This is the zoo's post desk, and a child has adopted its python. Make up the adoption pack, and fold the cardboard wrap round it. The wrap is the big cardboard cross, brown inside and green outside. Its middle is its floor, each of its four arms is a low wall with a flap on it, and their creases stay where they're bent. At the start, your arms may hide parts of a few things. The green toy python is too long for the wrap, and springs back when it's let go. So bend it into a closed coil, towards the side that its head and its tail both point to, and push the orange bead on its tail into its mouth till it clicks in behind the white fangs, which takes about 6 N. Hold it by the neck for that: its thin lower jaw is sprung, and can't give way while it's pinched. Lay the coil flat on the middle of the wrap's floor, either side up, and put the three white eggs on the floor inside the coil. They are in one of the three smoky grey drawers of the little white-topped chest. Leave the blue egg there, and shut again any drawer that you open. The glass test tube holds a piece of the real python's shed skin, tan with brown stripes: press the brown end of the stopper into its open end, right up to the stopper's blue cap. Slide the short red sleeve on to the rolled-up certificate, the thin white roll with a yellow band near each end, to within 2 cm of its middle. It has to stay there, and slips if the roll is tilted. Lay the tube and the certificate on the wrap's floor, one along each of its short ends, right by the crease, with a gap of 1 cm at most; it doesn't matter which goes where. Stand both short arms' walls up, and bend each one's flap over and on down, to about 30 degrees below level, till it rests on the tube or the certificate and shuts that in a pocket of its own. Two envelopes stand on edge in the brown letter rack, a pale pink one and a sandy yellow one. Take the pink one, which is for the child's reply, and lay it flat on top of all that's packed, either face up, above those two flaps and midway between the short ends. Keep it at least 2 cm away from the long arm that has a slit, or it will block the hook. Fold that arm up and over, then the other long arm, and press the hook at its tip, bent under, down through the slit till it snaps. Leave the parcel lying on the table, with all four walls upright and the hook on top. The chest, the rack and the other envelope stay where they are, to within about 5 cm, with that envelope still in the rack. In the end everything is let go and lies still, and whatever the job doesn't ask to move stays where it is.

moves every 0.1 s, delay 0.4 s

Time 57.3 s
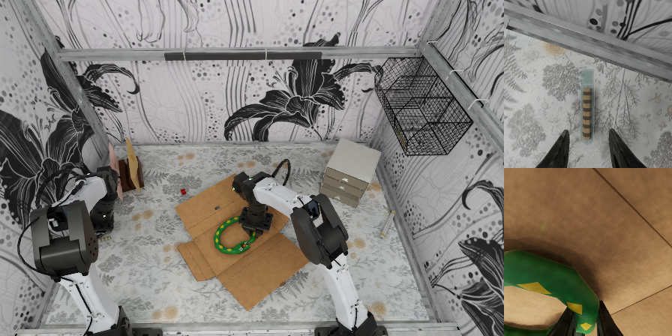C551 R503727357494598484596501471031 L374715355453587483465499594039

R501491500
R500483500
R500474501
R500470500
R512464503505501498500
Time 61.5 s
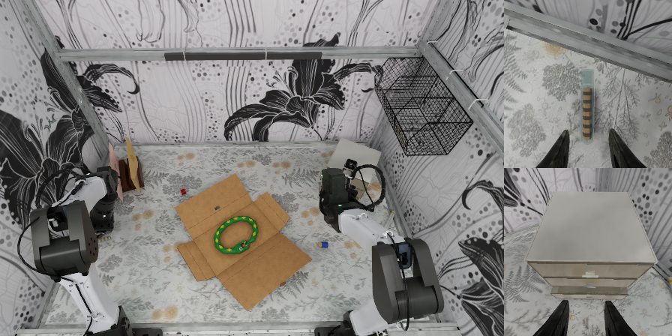C551 R577693388543549576587500451037 L374715355453587483465499594039

R501503515
R502504515
R502505514
R502506515
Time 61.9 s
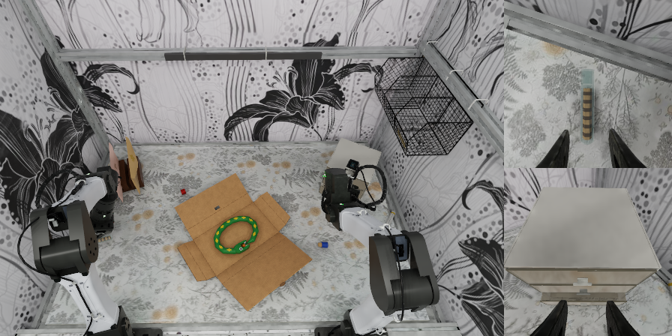C551 R581697390544550574586499449037 L374715355453587483465499594039

R501505513
R500503510
R499502508
R499502508
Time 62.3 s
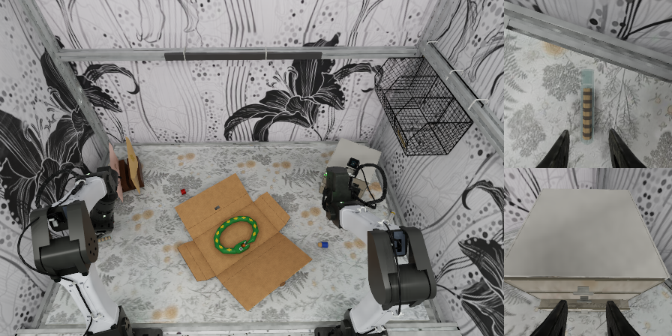C551 R582698392544550575586499450037 L374715355453587483465499594039

R499502507
R499502507
R499502506
R499502504
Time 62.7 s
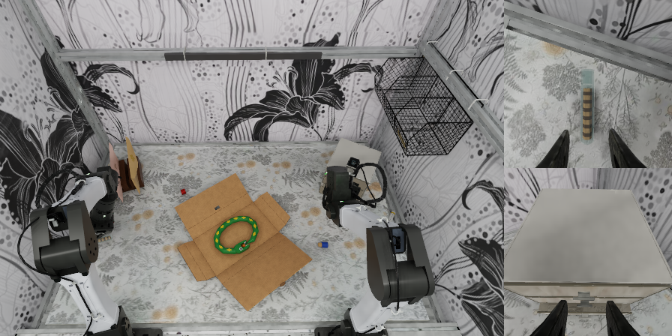C551 R582698393544549575586499450037 L374715355453587483465499594039

R499501502
hold
hold
hold
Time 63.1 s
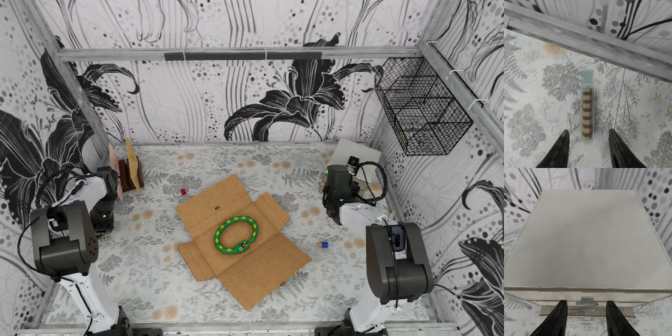C551 R582698395543550575587500451037 L374715355453587483465499594039

R501500500500501500462
R501500499500501500463
R500501499500501500481
R500501500500500500481
